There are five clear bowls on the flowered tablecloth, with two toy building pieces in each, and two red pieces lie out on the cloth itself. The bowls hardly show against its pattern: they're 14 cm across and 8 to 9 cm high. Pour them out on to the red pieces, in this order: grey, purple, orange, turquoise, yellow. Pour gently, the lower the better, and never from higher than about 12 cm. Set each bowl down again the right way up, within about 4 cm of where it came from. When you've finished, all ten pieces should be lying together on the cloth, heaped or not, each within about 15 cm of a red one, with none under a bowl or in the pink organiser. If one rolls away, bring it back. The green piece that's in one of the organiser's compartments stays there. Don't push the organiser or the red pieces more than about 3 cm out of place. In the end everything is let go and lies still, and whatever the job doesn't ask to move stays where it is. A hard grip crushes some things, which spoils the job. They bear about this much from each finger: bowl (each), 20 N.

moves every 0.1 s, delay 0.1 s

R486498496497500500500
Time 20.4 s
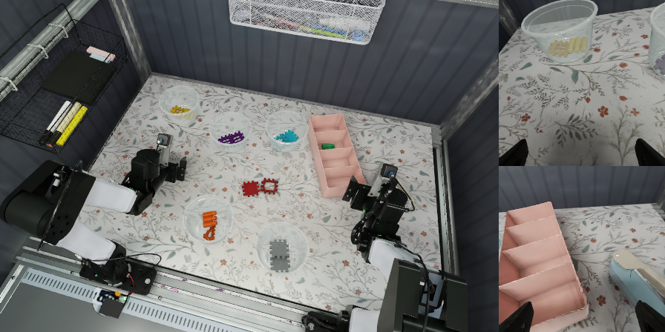C558 R587688355518541589597507477094 L439700386512546588597515479094

R471496493494499501500
R462493490492499501500
R461491487491500501460
R465494485489503501460
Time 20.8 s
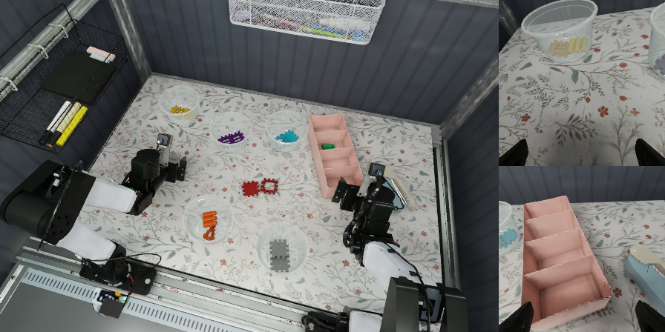C558 R577687353514546588598506481084 L439700386512546588597515479094

R465494485489504501461
R477495488491505500481
R479496486491505500491
R477495484491505499500
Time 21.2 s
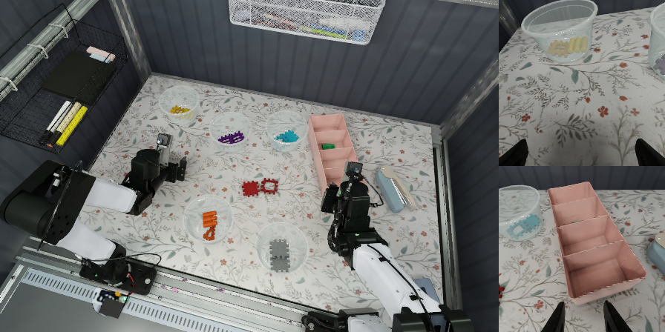C558 R564686350512554583598504483036 L439700386512546588597515479094

R468490482491504499500
R476489486494504499500
R480489485493505499500
R479491482492505498500
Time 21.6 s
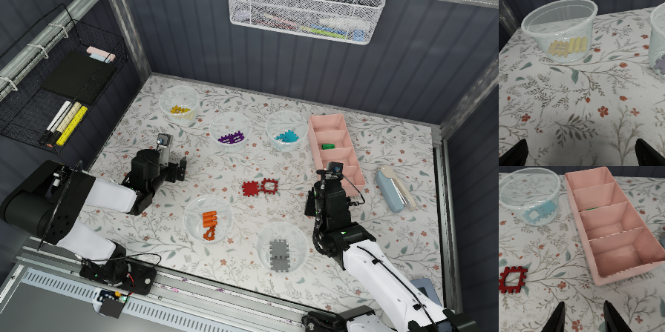C558 R553685346511561579599502484036 L439700386512546588597515479094

R471489480491504498500
R478491483493504498500
R482495482492506497500
R480498479491506495500
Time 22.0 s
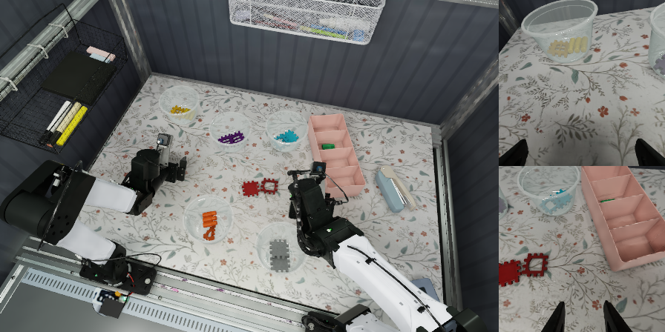C558 R542681341510566575599501486036 L439700386512546588597515479094

R472495477490504495500
R481494481493504496500
R485494480493506495500
R483495477493506493500
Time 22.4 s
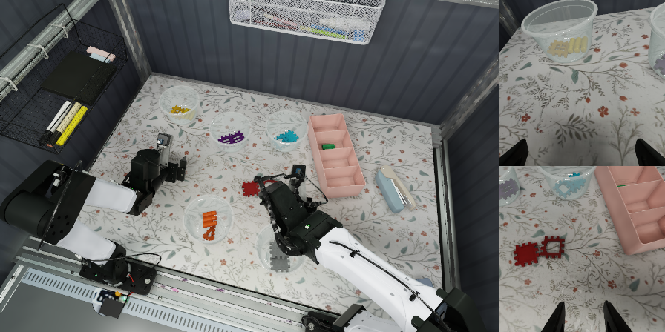C558 R531680336511572569599497487036 L439700386512546588597515479094

R474493475492505493500
R483493480494504494500
R488493478494506493500
R487494475493506491500
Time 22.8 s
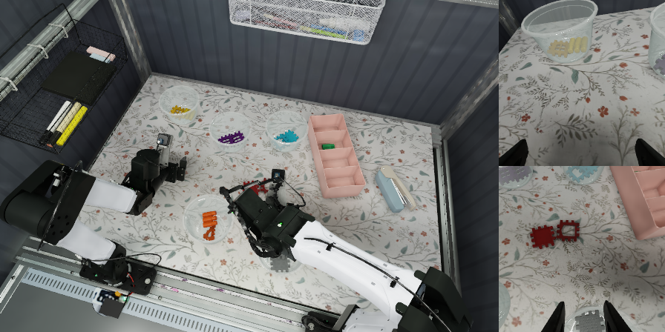C558 R520679330513576563599493487036 L439700386512546588597515479094

R478493472493505490500
R477495470492505489500
R483496470492506488500
R492496474494507488500
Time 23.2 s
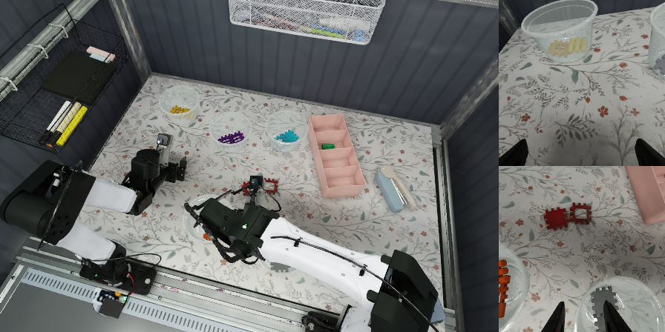C558 R508678322517580557598487488036 L439700386512546588597515479094

R498501476494507489500
R502504479495506489500
R503505483495505490500
R507507488496503492500
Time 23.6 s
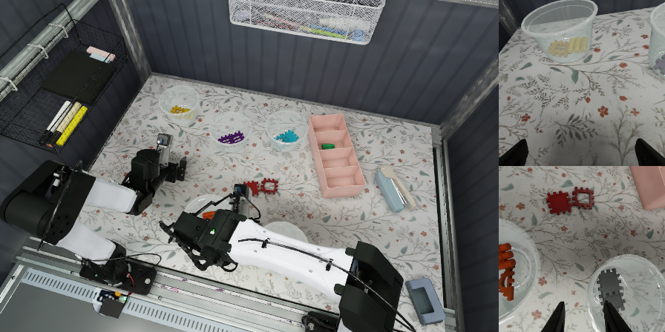C558 R503680316525582552597480484036 L439700386512546588597515479094

R511507493498503494500
R513507496499502495500
R514509497499501495500
R512509498499501495500
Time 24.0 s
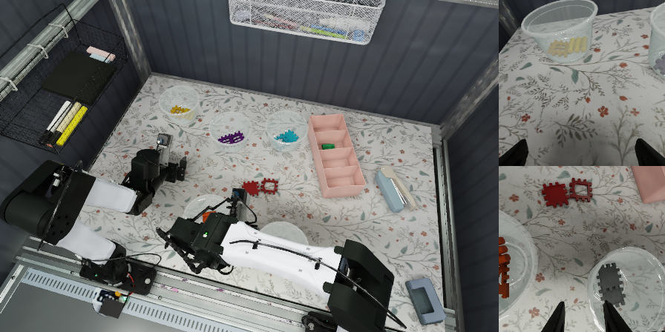C558 R503682315528582550596478483036 L439700386512546588597515479094

R511508499499500496500
R510507499499500497500
R510506499499500496500
R509501499499500496500
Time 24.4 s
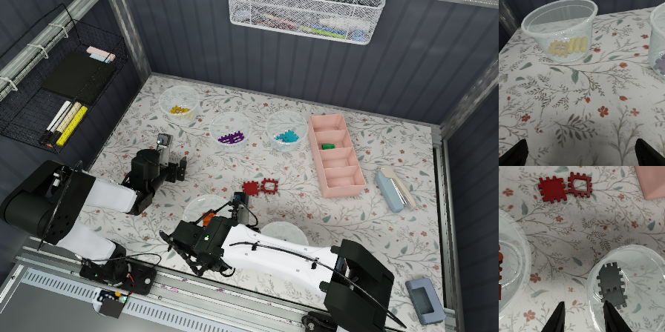C558 R504686314528582550596477483036 L439700386512546588597515479094

R509499499499500496500
R509499499499500496500
R510499499499500496500
R510498498499500496500
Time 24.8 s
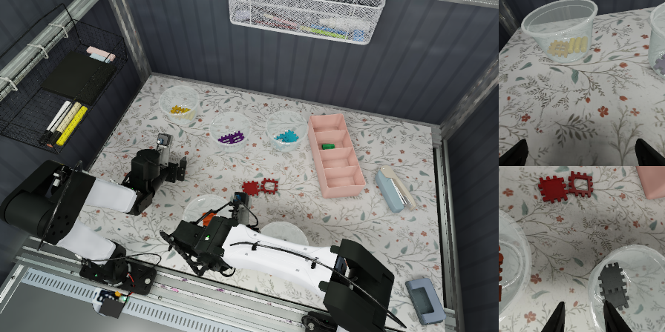C558 R503686315528582550596478483036 L439700386512546588597515479094

R510498498499500496500
R508498498499500496500
R506497499
R504498499
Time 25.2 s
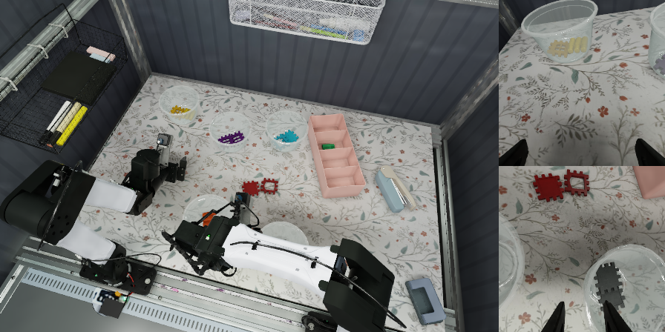C558 R505686314530582549595476483036 L439700386512546588597515479094

R502498500
R501498501
R500498501
R499498501
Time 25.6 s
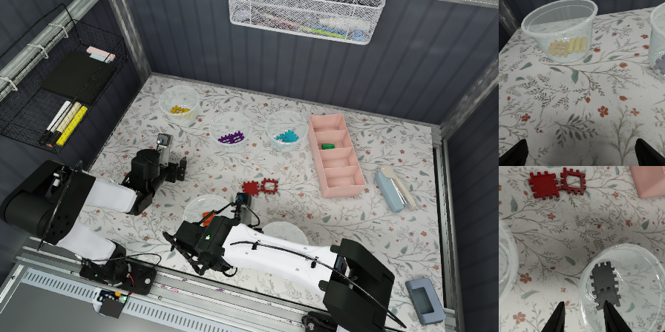C558 R506686314532582549595474483036 L439700386512546588597515479094

R499498501
R499498501
R499498501
R499498501
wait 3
R504513502
R508527503
R511537504
R508539506
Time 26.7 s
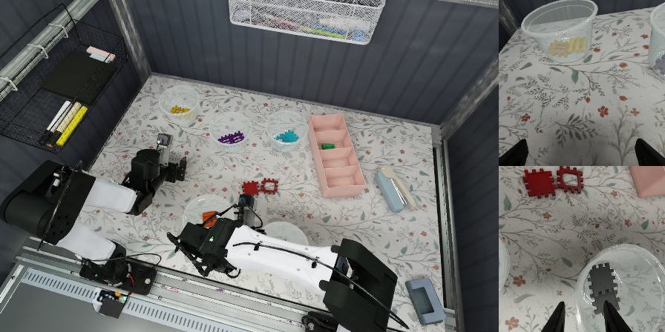C558 R509690314533581548594472482036 L439700386512546588597515479094

R501529507501499503500
R497522507502499504500
R495514506502499503500
R496510504
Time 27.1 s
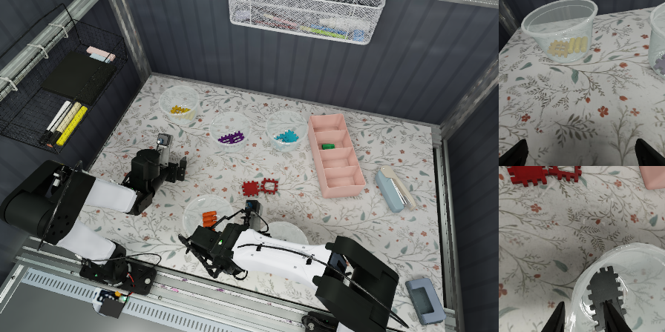C558 R511698315532581549595473482036 L439700386512546588597515479094

R497507503
R499507502
R500507501
R501506500
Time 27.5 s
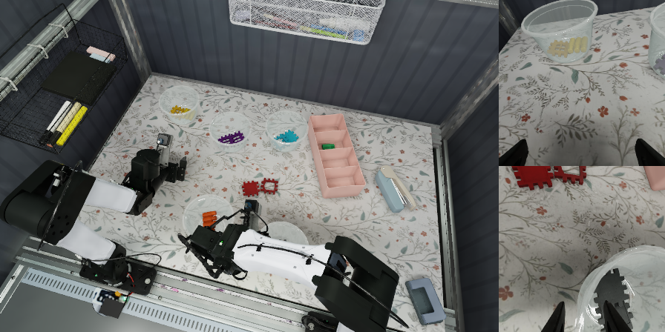C558 R510698316530581550595475482036 L439700386512546588597515479094

R501505500
R501504500
R501504500499500499471
R501503499499500499471
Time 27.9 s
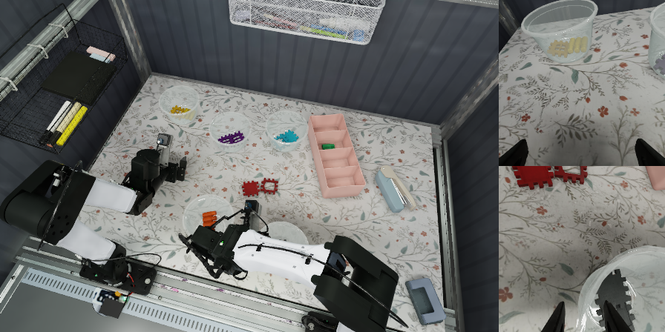C558 R510699316530581550595475483029 L439700386512546588597515479094

R501502499499500499487
hold
hold
hold
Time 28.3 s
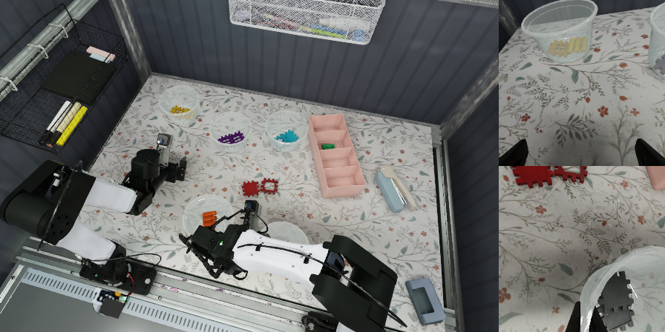C558 R510699316531581550595475483008 L439700386512546588597515479094

R500496499
R500491499
R500480499
R498469500
R497459500
R498453499
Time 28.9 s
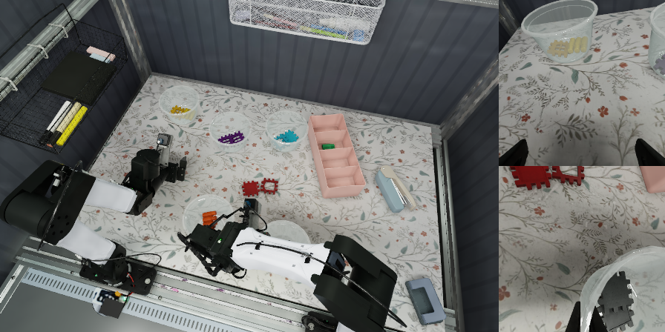C558 R510696316532581549595472483008 L439700386512546588597515479094

R502462498
R503473497
R504483497
R502487498
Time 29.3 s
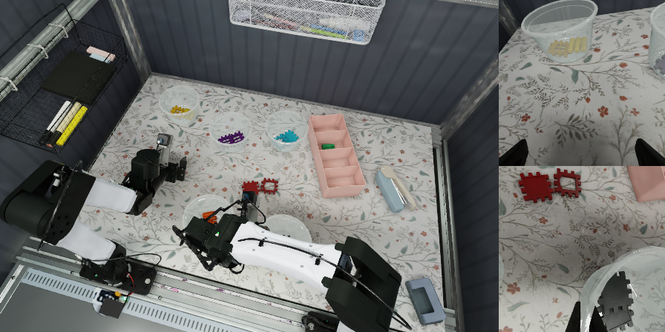C558 R510689316533581549594472483008 L439700386512546588597515479094

R500487499501500503500
R499487499501500504500
R498488500501500504500
R498491500501500503500
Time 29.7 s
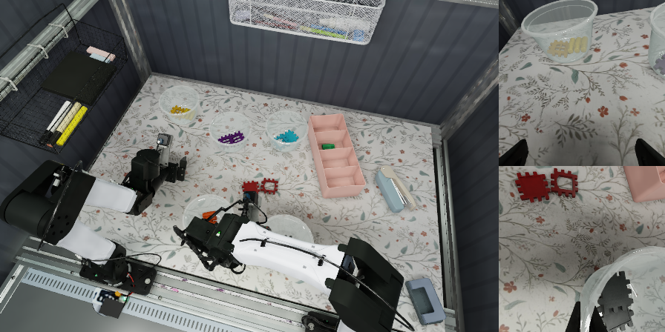C558 R511687316533581549595472483008 L439700386512546588597515479094

R498497499
hold
R499502499
hold
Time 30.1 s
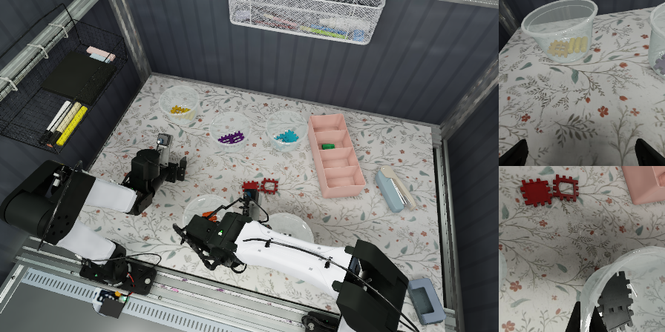C558 R510685316531581549595474483008 L439700386512546588597515479094

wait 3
R500497510503501508500
R500493521506502515500
R500489531508502522500
R498487536510501525500
R491488539511499525500
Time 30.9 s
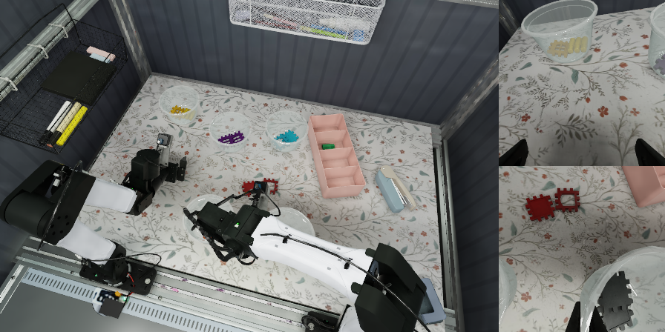C558 R512682322522583552597489477008 L439700386512546588597515479094

R487488541512498525500
R482487543513497526500
R481485545514497527500
R476482545515497528500
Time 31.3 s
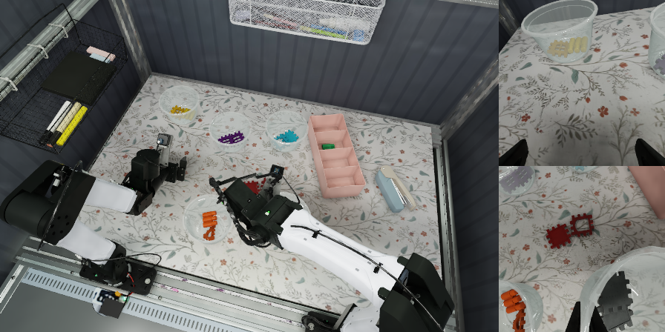C558 R513680333505581559596513474008 L439700386512546588597515479094

R472480546516497528500
R468479546517497529500
R467479545517497529500
R466482545517497530500
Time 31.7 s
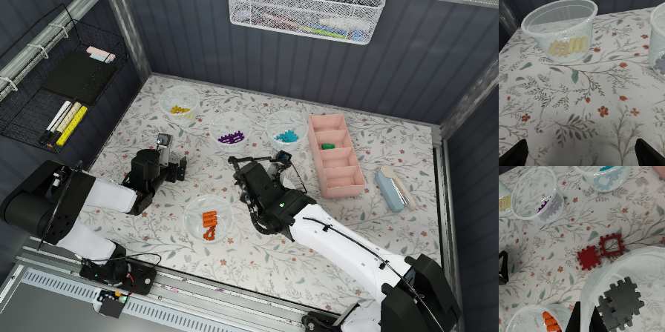C558 R508676345487572568588540475008 L439700386512546588597515479094

R465485544516497530500
R465488542515497530500
R466486540515497531500
R469483537516498532500
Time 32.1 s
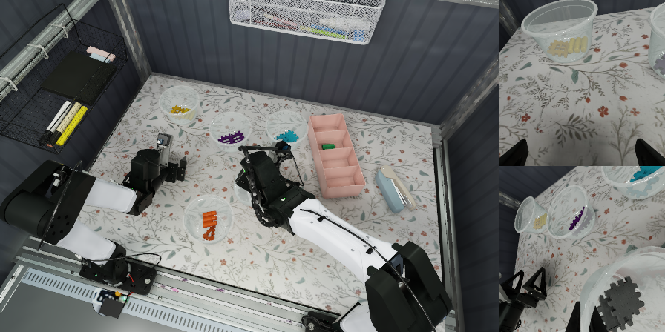C558 R501674357471559575576562480008 L439700386512546588597515479094

R472482535516498533500
R476482530516498534500
R481481527515498534500
R487481521514498534500
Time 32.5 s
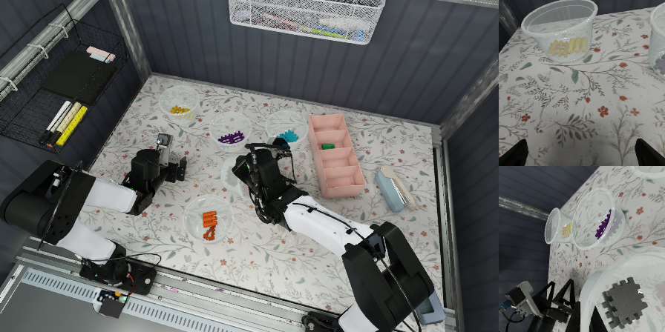C558 R495675366458543580556581485008 L439700386512546588597515479094

R493480517514498535500
R499481511513498534500
R503483507512498532500
R507483503512498530500
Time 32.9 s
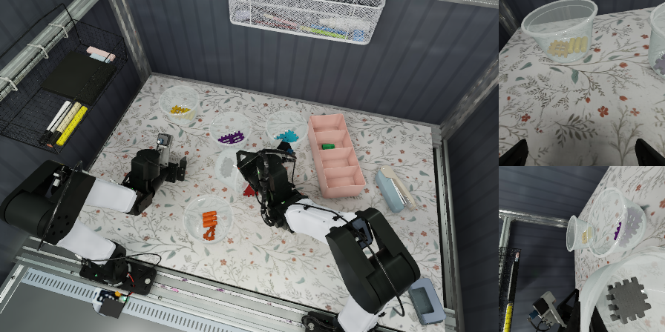C558 R496676371451527583531594488008 L439700386512546588597515479094

R511483500512498529500
R514485497511497528500
R515487494510497528500
R515487492510497528500
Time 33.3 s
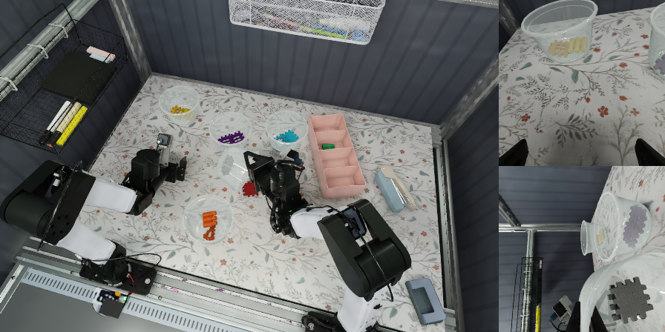C558 R501678371448513585508599490008 L439700386512546588597515479094

R514487490510497527500
R509483491511497521500
R502475494511497515500
R495468496511497509500
